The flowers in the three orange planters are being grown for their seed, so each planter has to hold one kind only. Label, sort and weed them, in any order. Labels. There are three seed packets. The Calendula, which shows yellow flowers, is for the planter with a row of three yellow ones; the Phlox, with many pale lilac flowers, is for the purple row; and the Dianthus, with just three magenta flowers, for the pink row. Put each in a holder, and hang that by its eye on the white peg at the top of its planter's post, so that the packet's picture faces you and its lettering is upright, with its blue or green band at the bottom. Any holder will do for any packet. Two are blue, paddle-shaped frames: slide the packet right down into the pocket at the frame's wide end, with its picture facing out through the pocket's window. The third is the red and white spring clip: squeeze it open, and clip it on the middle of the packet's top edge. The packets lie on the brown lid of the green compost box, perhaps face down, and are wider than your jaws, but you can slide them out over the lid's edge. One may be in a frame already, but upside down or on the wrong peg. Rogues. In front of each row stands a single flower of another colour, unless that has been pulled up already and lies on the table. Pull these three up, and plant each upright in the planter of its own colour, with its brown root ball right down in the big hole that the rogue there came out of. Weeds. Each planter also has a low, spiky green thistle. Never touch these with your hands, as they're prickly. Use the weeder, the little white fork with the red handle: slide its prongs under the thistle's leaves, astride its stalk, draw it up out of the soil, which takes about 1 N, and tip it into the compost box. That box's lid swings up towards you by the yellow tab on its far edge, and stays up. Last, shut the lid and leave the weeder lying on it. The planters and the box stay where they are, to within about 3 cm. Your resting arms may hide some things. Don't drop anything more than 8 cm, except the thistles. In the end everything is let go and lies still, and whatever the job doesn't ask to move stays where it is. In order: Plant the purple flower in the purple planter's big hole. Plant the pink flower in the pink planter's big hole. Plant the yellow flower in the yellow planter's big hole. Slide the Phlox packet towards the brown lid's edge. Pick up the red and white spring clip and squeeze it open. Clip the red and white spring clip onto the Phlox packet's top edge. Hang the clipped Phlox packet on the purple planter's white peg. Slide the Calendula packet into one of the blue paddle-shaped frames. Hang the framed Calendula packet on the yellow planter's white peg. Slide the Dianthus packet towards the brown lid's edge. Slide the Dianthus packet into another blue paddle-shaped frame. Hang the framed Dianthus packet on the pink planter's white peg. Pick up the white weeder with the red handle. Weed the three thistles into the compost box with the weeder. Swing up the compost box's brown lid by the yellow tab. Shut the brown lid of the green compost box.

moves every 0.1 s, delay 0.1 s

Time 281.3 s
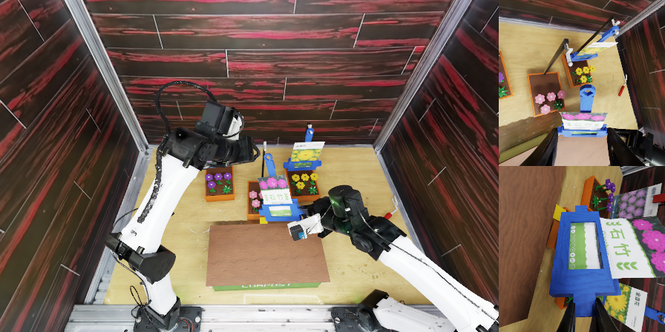C551 R545676343450564558473424560020 L508637367554568549583450477050

R496494504503500501490 L509507514502498502500
R498496502 L510508514502498501500
L511510515
L511511514
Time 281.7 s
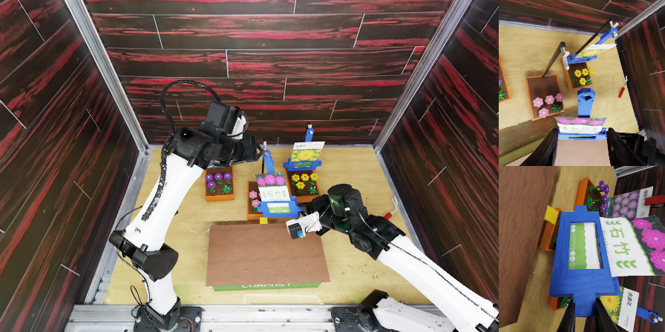C551 R544674345449561560473422557020 L510637368554567550583450476050

L511514515501499502500
L509515514
L507514513
L505513511
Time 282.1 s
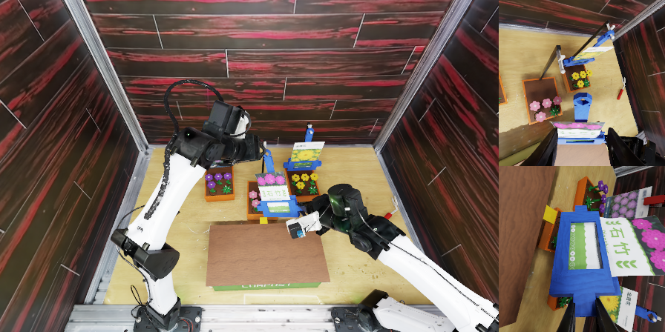C551 R544673345449561560473422556020 L512637369555566551583450475050

L505511510
L504512509
L504511509
L504510508
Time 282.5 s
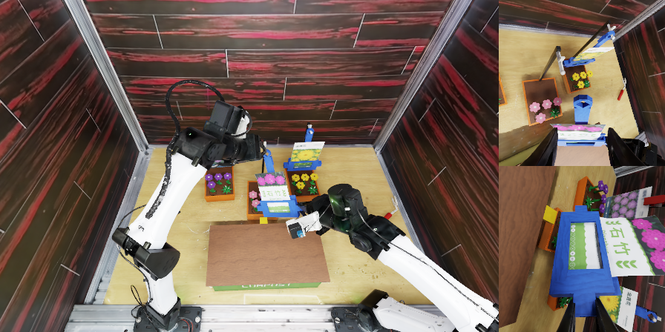C551 R544673345449561560473422556020 L512638370555566551583450476050

L502508506
L501504503
hold
L500497500
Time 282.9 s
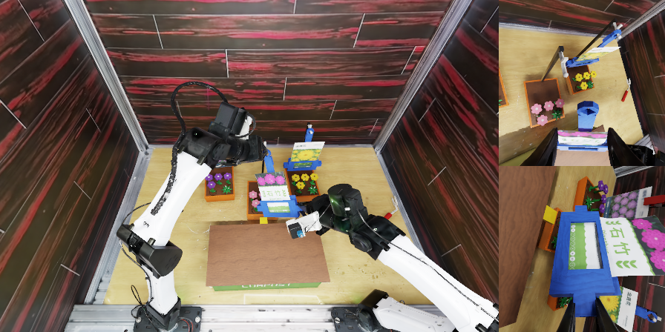C551 R544673345449561560473422557020 L513641372553568551585452477050

L500498499
L500498499
L500498499
L500498499
L500498499
L500498499
L500498499
L500498499
L500498499
L499498499
L499498499
L499498499
L499498499
L499498499
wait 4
L504505503
L508508506500501500500
L511511509
L511511509
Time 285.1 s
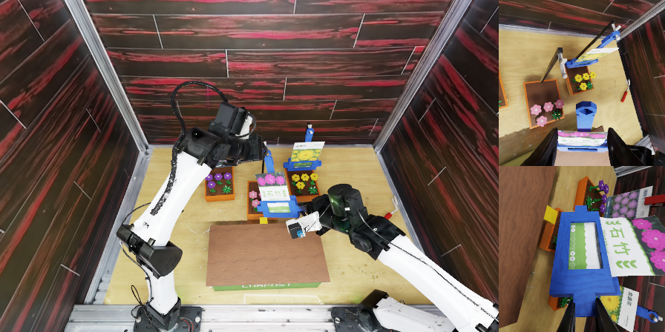C551 R544674345449562560473422557020 L513640372553567552584452476050

L512514511500501501500
L512516511
L512516512
L511516512
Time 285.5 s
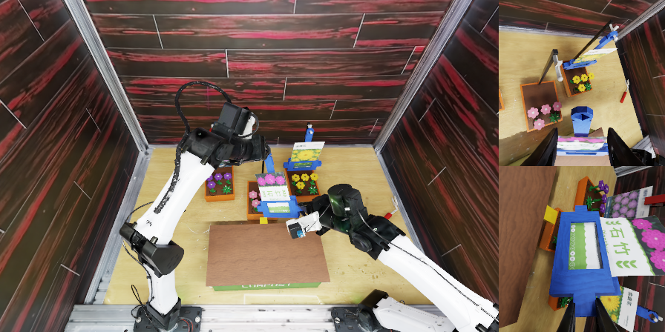C551 R544674345449562560473422557020 L516642373554567551584452475050

L511516512500501501500
L511516511
L509515510
L508515509
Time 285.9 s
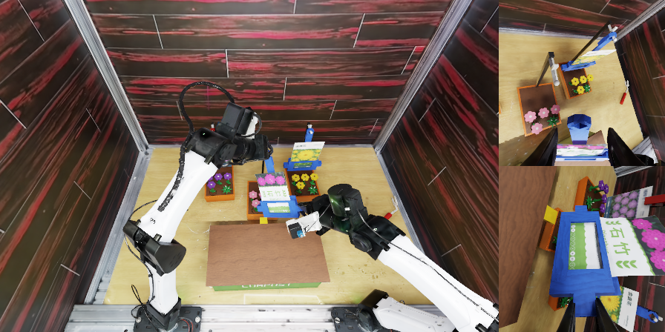C551 R544674345449562560473422557020 L518642374554566552584452474050

L506515508
L505515507
L505513506
L505513506
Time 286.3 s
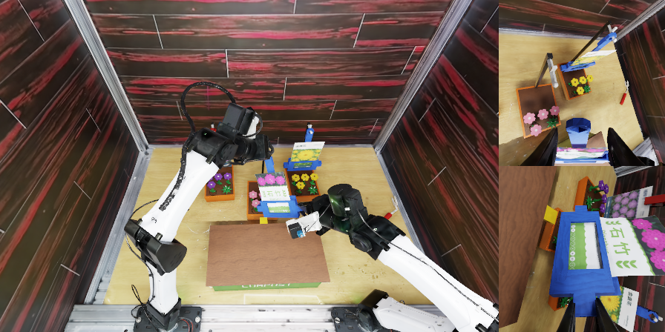C551 R544674345449562560473422557020 L518643375555566552583452474050

L504512505
L502509504
L500504502
hold
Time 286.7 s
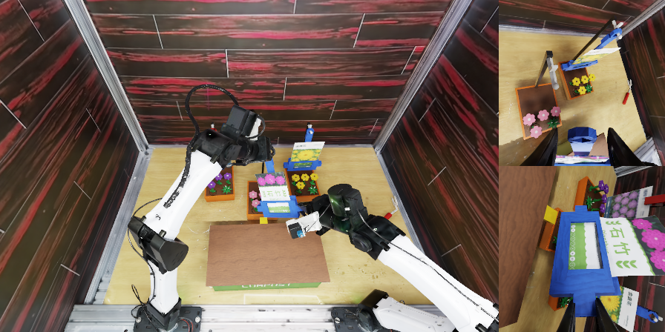C551 R544674345449562560473422557020 L519647376554568551584452474050

hold
hold
hold
L499499499501500500465
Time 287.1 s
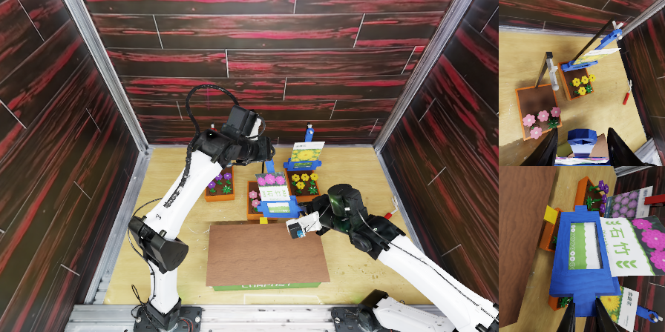C551 R544674345449562560473422557020 L519647377554567551584452474050

L499499499501500500465
L499499499500500500480
L498496499501500500490
L498496499501500500490
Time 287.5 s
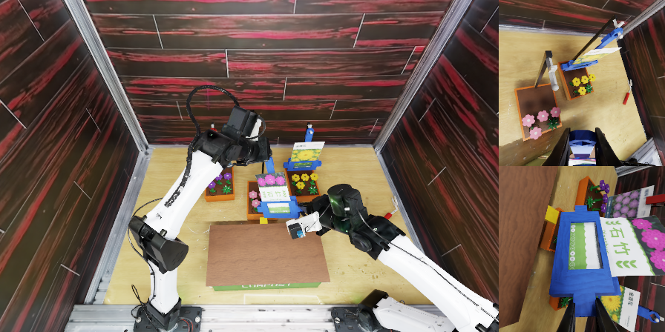C551 R544674345449562560473423558020 L520647377554567551584452474026

L498496499501500500490
L498496499
L498496499
L498496499
L498496499
L498497499
L498496499
L499497499
L499498499
L500498499
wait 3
R501501500500500500526
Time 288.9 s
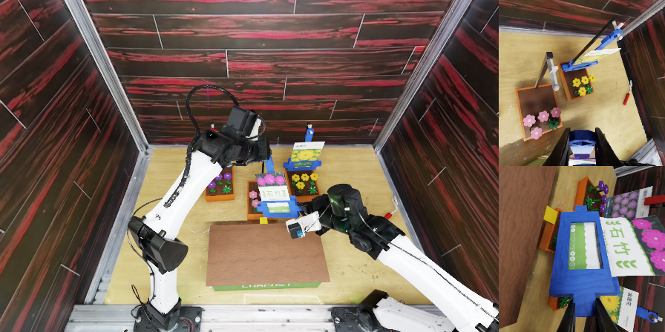C551 R544674345449561560473422557020 L519647377554567551584453474026

R501501500500500500526
R501501500500500500518
R501502499 L501498499
R501502499 L501498500
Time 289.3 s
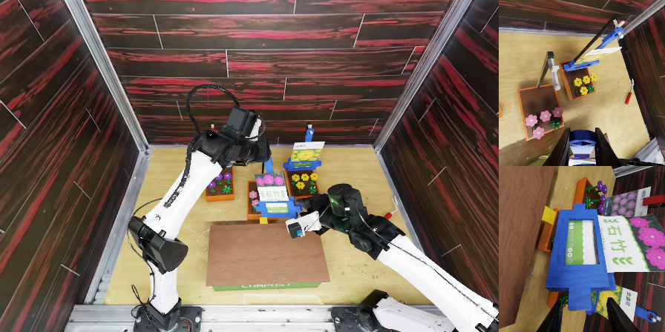C551 R544673345449561561474422556045 L519647377553568551585454473026

R501502499 L501498500
R501502499 L501498500
R500502498 L501498500
R503504493497499498500
R507506488495499497500
R513502481494499496500
R517497476494498496500
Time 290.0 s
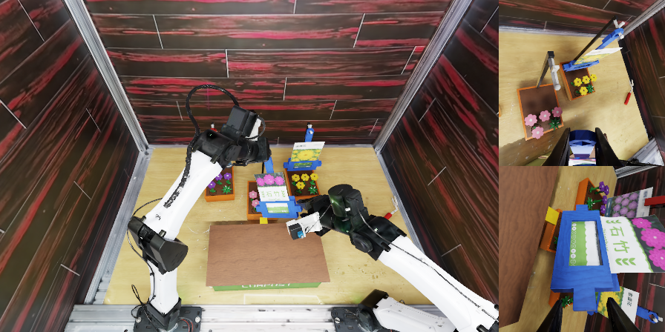C551 R544674343449562559473423557045 L519647377553568551585453474026

R521491476493502498500 L495500500502499506490
R525489478491507501500 L489503500504498512490
R526492483489514503500 L490496503509496516490
R527495488486519506500 L493494507513494518490
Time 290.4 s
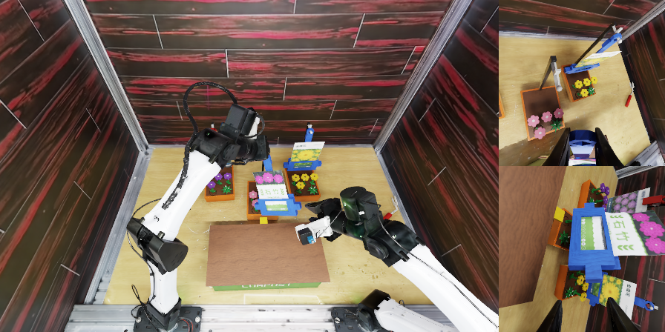C551 R550668338449563559474424560045 L518644377550567555586456474026

R526498493485523507500 L498487511517492515490
R527499497485526508500 L502487516519489512490
R526501499485527508500 L503490516520486511490
R527502500486527509500 L504486515522484509490
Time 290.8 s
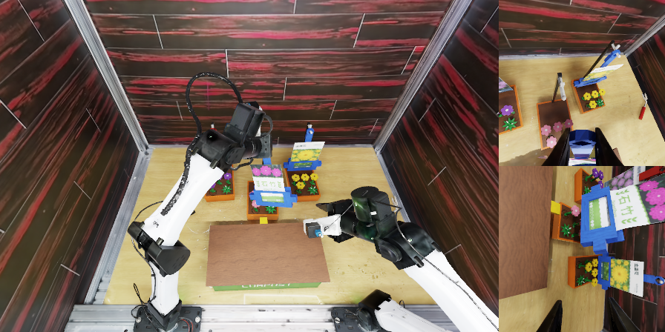C551 R556665336455565561492429570045 L518637377540561569592470474026

R527503502487527509500 L502487511523483508490
R527504502487527509500 L500484509525483507490
R526505503488527509500 L496484507526483507490
R526505503488527509500 L495483507527483507490
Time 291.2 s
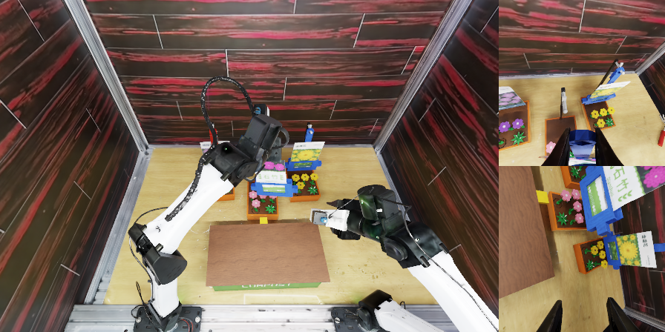C551 R562664336464568563516438576045 L520634377527548583596481480026

R527506504489528509500 L493485507526483507490
R528507505489528509500 L491487506525483507490
R528508506490528508500 L491495507521485506490
R529510507490528508500 L493500506517487505490
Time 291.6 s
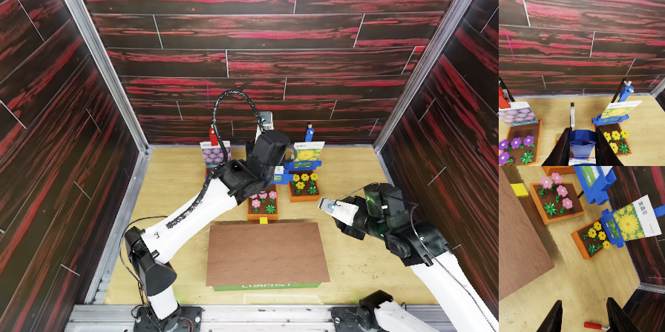C551 R569664338473570566541447574045 L519632378513529595599490489026

R530510508491527508500 L497509509512492503490
R531511509492528508500 L501517510508496502490
R531512510493527508500 L502523510504498502490
R531513510493527508500 L501525511502498502490
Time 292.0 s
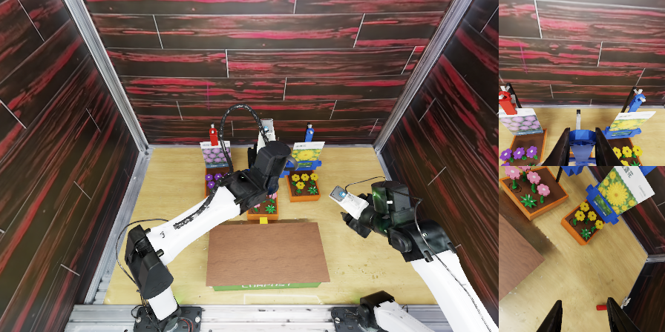C551 R577666340483572567563455564045 L519636380507520598600494494026

R533516512493527508500 L501530510
R533518513493527508500 L500539511499498502490
R532518513494526507500 L498550511496498504490
R531519513495525507500 L497554510495498505490
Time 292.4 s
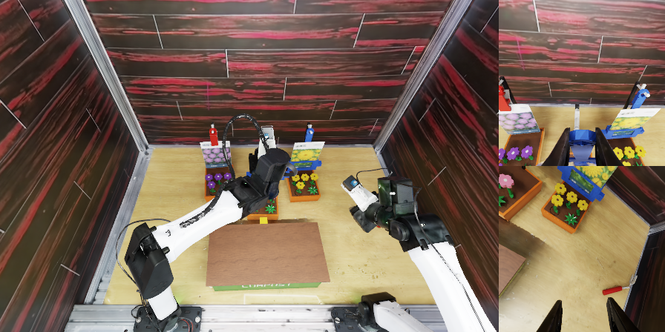C551 R587669344494576565580465548045 L519643381506519598600493495026

R526518511495521505500 L498550509495499505490
R528520512495522506500 L500542508496499505490
R531521513496523506500 L502532508497499504490
R536524515496526507500 L503526507498499503490
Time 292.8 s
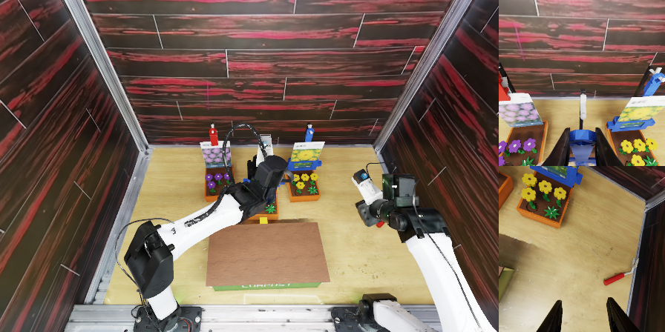C551 R595673348502578562591472532045 L518652382505522597600496496026

R537526515495527508500 L502525506497499503490
R537526515496528508500 L501526506497499504490
R536526514496528508500 L501526506497500504490
R536526513496528508500 L501526506497500504490
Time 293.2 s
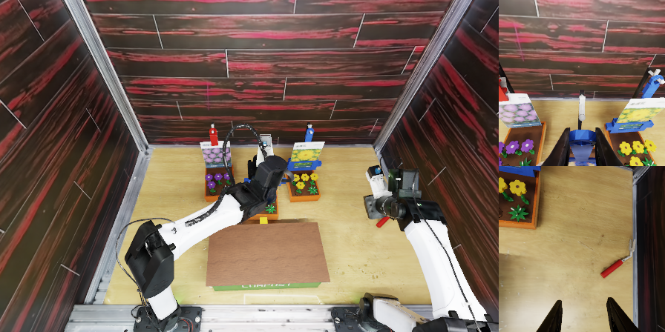C551 R605679353511581557598480509045 L518652382506521598600495496026

R536527512496528508500 L501526506497499505490
R535528511496528508500 L501522505497499504490
R534526510497529508500 L501514503498500503490
R533524509497529508500 L499505501
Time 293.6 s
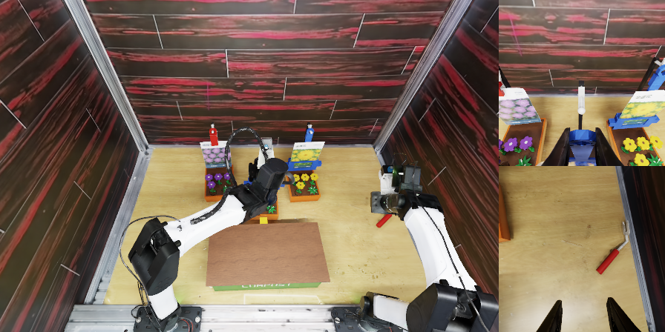C551 R615687356517585549598489484045 L519658383505524597600497496026

R533522508497529508500 L499498500
R533520508497529507500 L500497500
R532519508497529506500 L500497499
R531521507497530506500 L500498499
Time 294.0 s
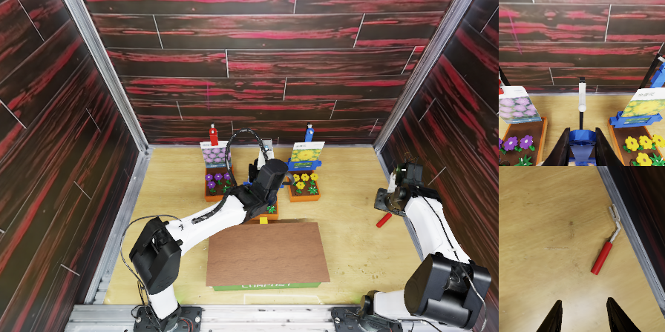C551 R624694359521589540591497460045 L519659384504524597600498496026

R531523506497530505500 L500498499
R533525507498531505500 L500498499
R534527509499531504500 L500498499
R530531508499525503500 L500498499
